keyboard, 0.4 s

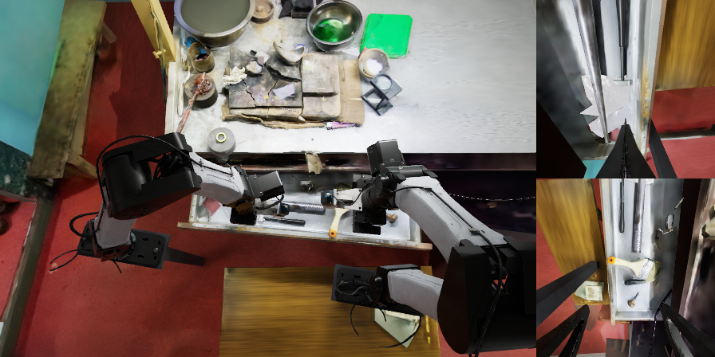R 224 783 165, -12 99 0, 8 1 100, 93. L -57 893 179, 3 100 -1, -12 -1 -99, 2. Camera 792, 0 95 30, 100 0 0

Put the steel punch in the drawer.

L> d1 f47 x2
